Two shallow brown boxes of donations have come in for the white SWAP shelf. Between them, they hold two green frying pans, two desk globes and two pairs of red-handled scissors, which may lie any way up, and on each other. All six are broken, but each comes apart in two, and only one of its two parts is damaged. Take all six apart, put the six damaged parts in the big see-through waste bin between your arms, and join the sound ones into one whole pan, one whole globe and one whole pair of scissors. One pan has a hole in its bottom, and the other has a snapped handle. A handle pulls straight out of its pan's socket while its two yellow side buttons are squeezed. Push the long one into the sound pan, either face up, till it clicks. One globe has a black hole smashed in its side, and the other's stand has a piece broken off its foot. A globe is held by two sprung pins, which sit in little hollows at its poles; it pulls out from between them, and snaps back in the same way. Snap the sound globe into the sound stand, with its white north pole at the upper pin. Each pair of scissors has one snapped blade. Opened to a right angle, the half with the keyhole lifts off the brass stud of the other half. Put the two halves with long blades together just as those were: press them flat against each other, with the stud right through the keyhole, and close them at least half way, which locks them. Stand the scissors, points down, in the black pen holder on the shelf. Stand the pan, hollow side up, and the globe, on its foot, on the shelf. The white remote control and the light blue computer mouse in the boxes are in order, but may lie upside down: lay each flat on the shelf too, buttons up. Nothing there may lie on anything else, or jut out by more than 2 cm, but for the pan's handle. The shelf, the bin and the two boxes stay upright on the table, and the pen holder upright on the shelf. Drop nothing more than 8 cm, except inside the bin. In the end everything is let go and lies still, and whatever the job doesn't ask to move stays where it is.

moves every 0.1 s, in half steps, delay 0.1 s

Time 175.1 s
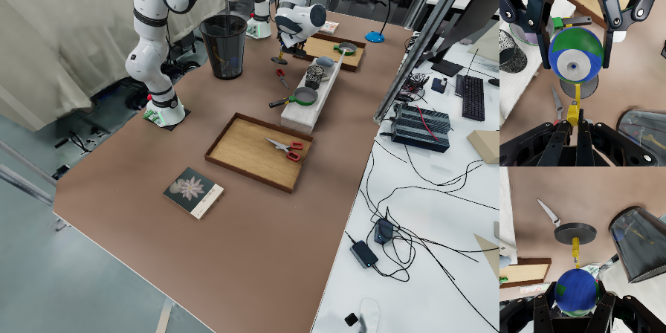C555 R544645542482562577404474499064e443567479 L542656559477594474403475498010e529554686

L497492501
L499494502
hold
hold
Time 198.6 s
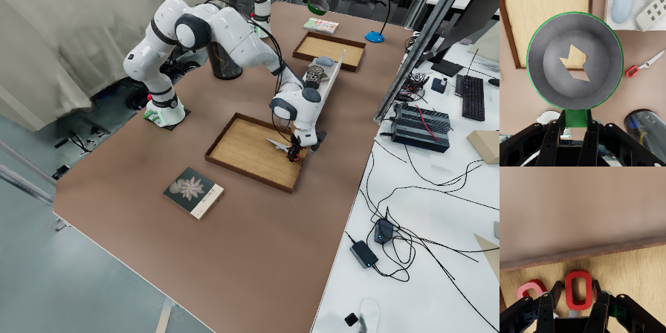C555 R551716412498600502445501417053e459591459 L578633633475596513458502409033e520549715

L450450484502504505490
L449450486502504505490
L448456479501502507490
L447462472501502507490
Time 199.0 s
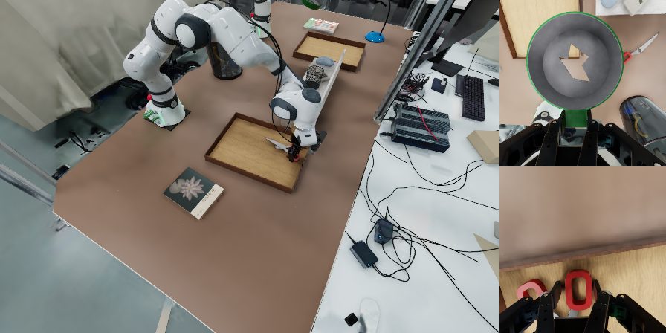C555 R551716412498600502445501417053e459591459 L568623630472595515455501411033e519549716

L446470464502502505490
L447478456502504505490
L448490450501504507490
L451496447501502507490
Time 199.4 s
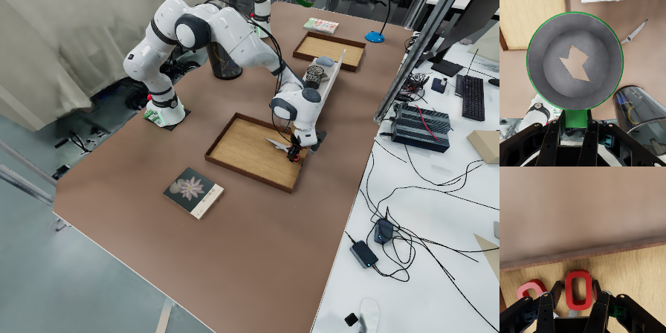C555 R551716412498600502445501417053e459591459 L557618623469593517453500412033e519549714

L450498451502502505490
L443498457502502505490
L438498467501502507490
L436498476501502507490
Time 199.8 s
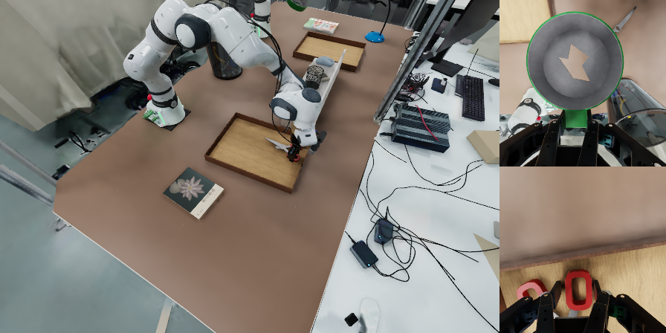C555 R551716412498600502445501417053e459591459 L547618614466592519451500413033e521549709

L433498483502502505490
L429498488502504505490
L430498490501502507490
L431500493501502507490
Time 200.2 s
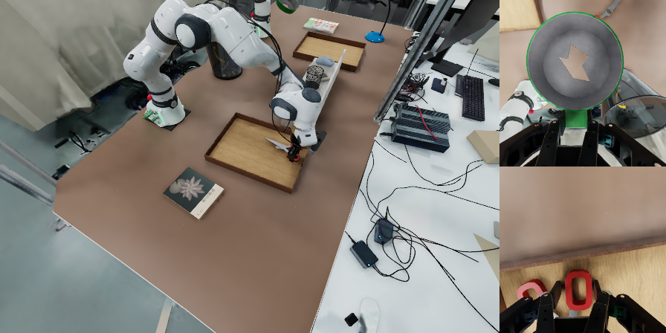C555 R551716412498600502445501417053e459591459 L533617610463590521448498414033e520549708

L429500492
L427500491500502504490
L429498492499502506490
L433500492501502507490
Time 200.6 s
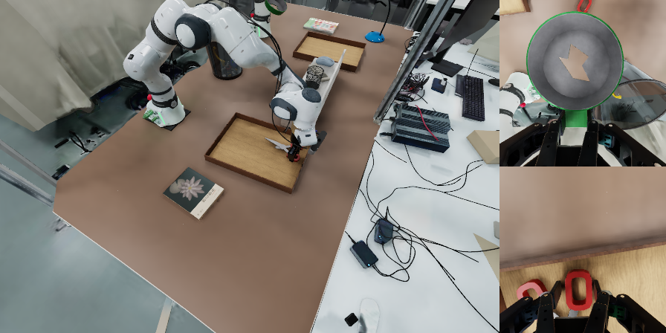C555 R551716412498600502445501417053e459591459 L516617609459588523446497416033e518549708

L430500490501502507490
L428500489501502507490
L430500490
L430500490500502504490
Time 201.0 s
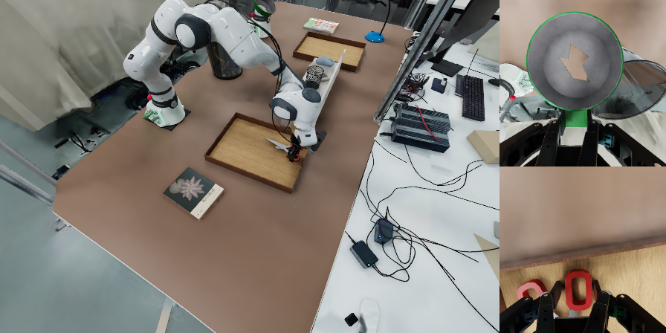C555 R551716412498600502445501417053e459591459 L502617608456586524445495417033e517549708

L428500489499502506490
L430500490501502507490
L432502489501502507490
L428500489501502507490
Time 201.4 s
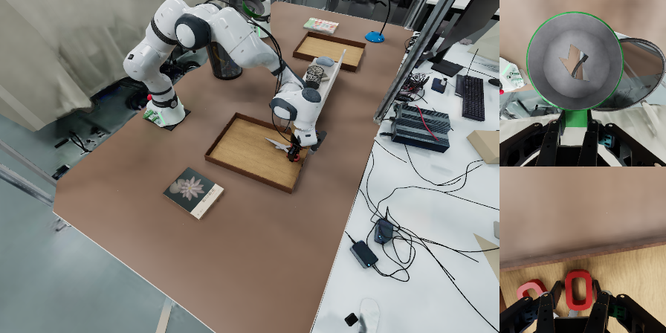C555 R551716412498600502445501417053e459591459 L488617606453584526443493418033e516549707

L429498488501502507490
L430498490502502505490
L431504487502502505490
L430510486499502506490
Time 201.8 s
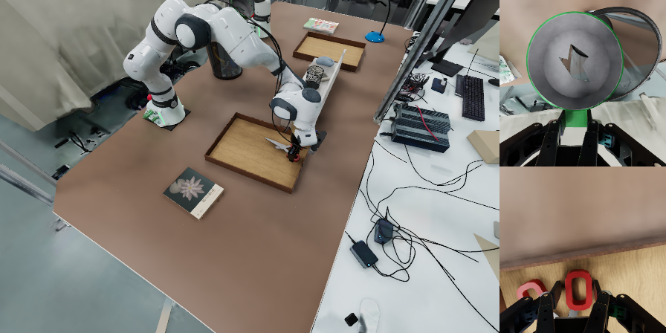C555 R551716412498600502445501417053e459591459 L473617605450582528442492419033e516549704

L435524484501502507490
L439532484501500507490
L450548484501500507490
L460556486
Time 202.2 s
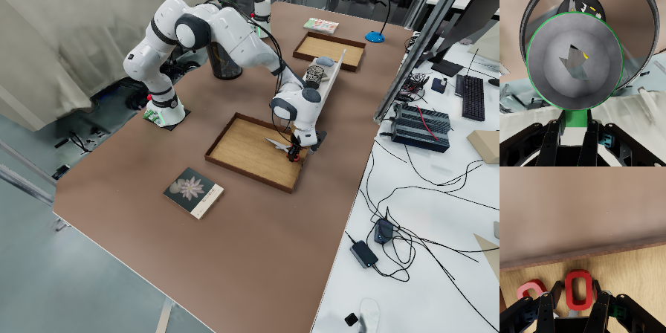C555 R551716412498600502445501417053e459591459 L460623602447579529441490420033e516550699

L476564494
L487566494499502502490
L497566497
L497562497
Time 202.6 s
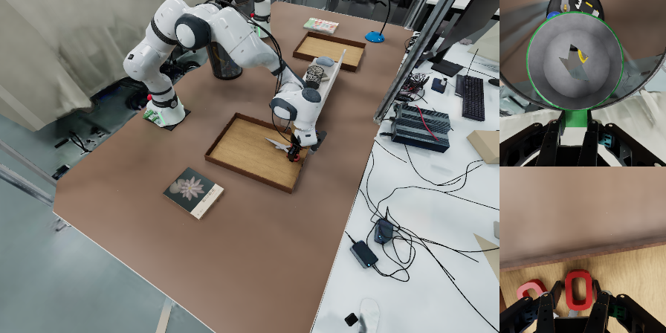C555 R551716412498600502445501417053e459591459 L456636601446579530440489421033e516551695

L496538498
L496530498
L499526497
L501532498
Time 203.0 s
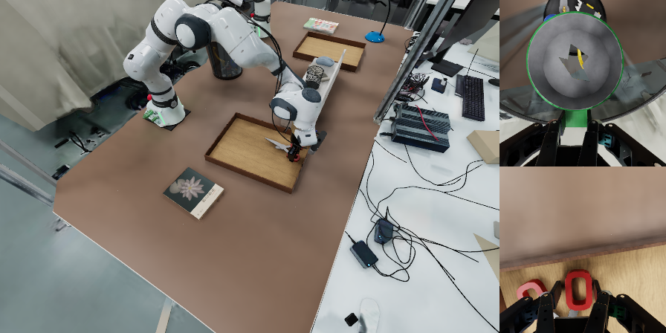C555 R551716412498600502445501417053e459591459 L456644601446579530440489421033e517551692

L498526499
L497518497
L496518498
L499518497
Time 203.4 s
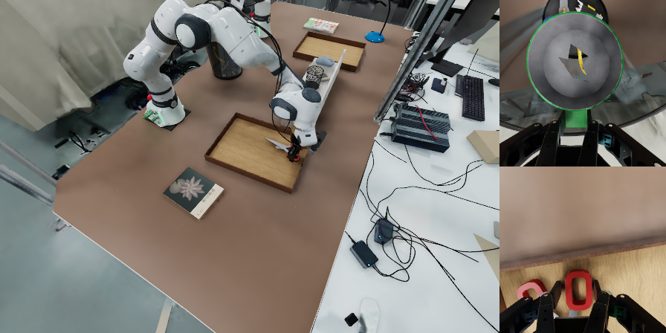C555 R551716412498600502445501417053e459591459 L456649601446579530440489421033e517552690

L499516497
L499514497
L498516499
L498512499
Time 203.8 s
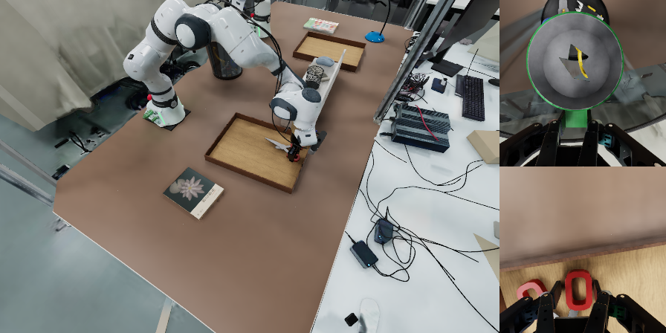C555 R551716412498600502445501417053e459591459 L456652601446578530440489421033e517552689

L498506499
hold
hold
hold
R500500500502500501460 L501500498500498500525
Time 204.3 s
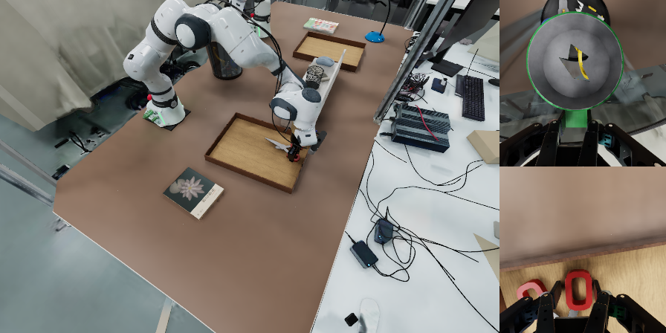C555 R551716412498600502445501417053e459591459 L456653601446579530440488421033e517552689

R500500500501500503460 L501500498500498500525
R501500498500500500460 L500500500500500500525
R502500501500500500460 L499500502500500500517
R500500500500500500460 L500500500500500500508
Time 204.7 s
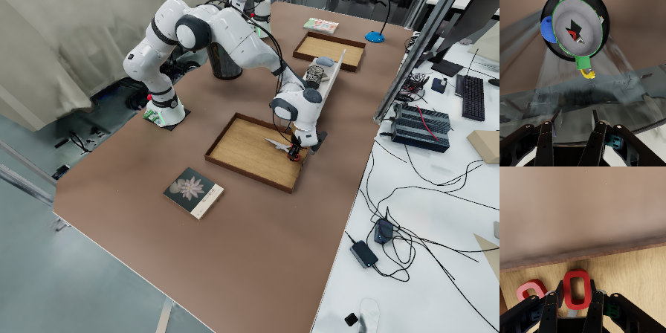C555 R551716412498600503445501417041e459591459 L456653601446579529440488421054e517552689

R500500500500500500460
hold
hold
hold
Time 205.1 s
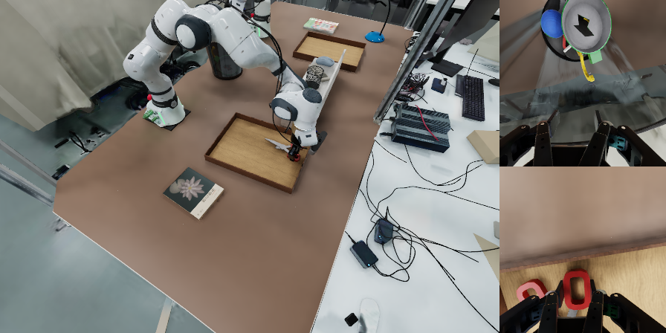C555 R551716412498600503445501417041e459591459 L456653601446579529440488421058e517552689

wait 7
R499478502 L500478500
R498454504500502500490 L500456500
R495424520505514498490 L513430495494500504500
R493412534512522497490 L525426489486500507500
R492426547516528494490 L541440483479500512500
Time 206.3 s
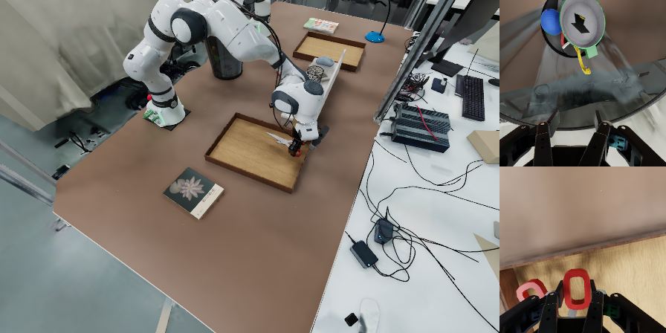C555 R551705414499600505439504421041e456586460 L457643600444579527440484421058e517551693

R492442547518532495490 L545456483475500513500
R491454549518532495490 L554474478470500513500
R492450551519532497490 L557480475467500514500
R494446552521532498490 L558490474468500512500
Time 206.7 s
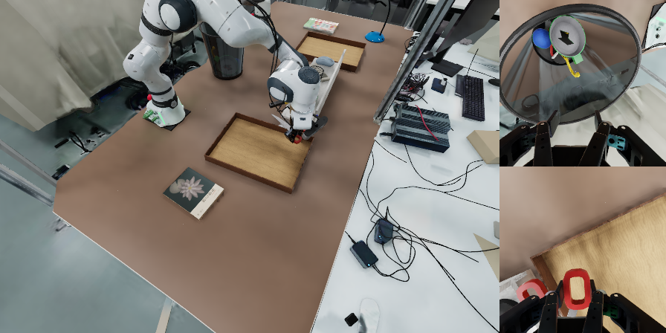C555 R550694424506598517423515438041e449577462 L467634595438577511442464427058e516549703

R494446552521532498490 L561498473470500513500
R493448550521532498490 L559502472469500510500
R490448550522532499490 L559500472467500509500
R494446552522532501490 L561500473468498507500
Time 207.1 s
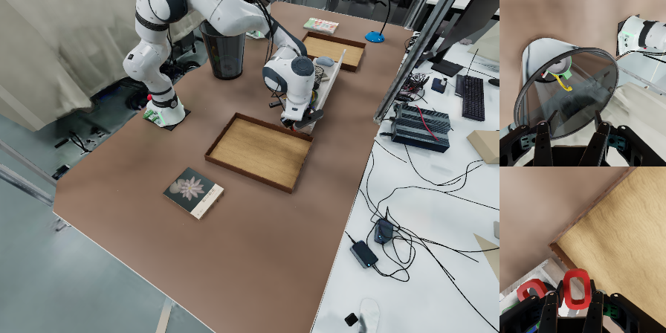C555 R549683434512595529411523461041e443570464 L480633589431573494446443438058e516549707

R495448550523532502490 L559500472468498507500
R494448552523530504490 L561502473468498507500
R492446551523530502490 L559502472469498506500
R492444551524530504490 L561500473467498505500
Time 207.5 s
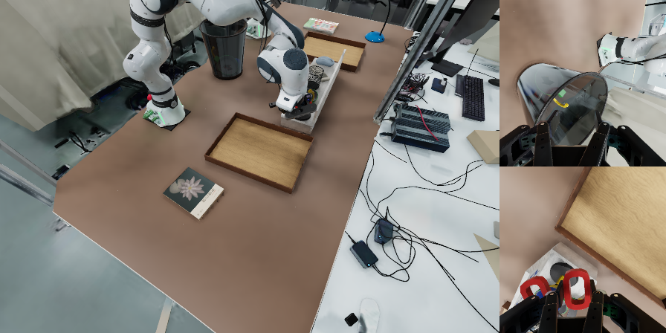C555 R548673445518590540404525487041e437565466 L492633583428566477450428453058e517549709

R494446552526530505490 L560500470468498503500
R495448550525528507490 L560504470468496503500
R495448550525526507490 L560506470466496502500
R493450554526526510490 L560508470467494500500
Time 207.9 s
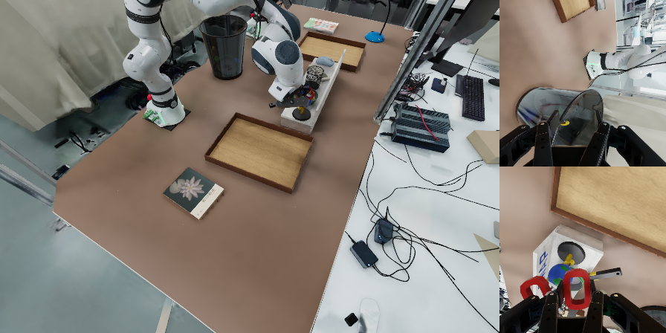C555 R547662455524583551403520512041e431560468 L505633576428557460452418470058e519549708

R493452554526526510490 L562510471467494500500
R495456555526526510490 L558514469465494500500
R493458558528526511490 L560520470465494500500
R493460558528524511490 L559526472466492498500
